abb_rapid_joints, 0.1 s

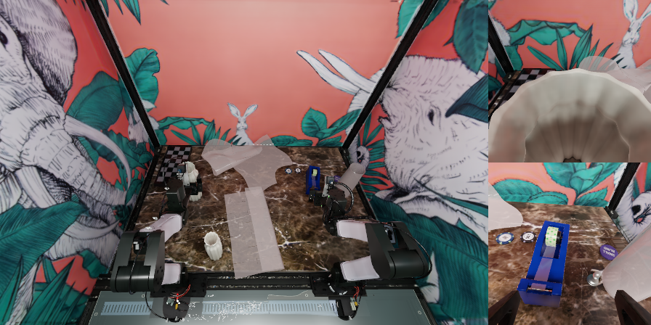R joints 4 83 20 41 14 -2, 372 -319 97, 91 -20 -36, -16 -98 14, 97. L joints 1 77 27 35 0 0, 399 303 159, 97 0 -26, 0 -100 1, 88. Camera -134 79 882, 65 -2 -76, -1 -100 2
T_ROB_R: MoveAbsJ [4.2,82.7,20.0,41.0,13.8,-2.3], vmax, fine, tool0;
T_ROB_R: g_MoveTo 97.0;
T_ROB_L: MoveAbsJ [0.5,76.8,27.1,35.4,0.0,0.1], vmax, fine, tool0;
T_ROB_L: g_MoveTo 88.3;

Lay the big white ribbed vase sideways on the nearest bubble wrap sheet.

T_ROB_L: MoveAbsJ [0.5,75.2,28.1,33.0,0.0,0.0], vmax, fine, tool0;
T_ROB_L: g_MoveTo 47.1;
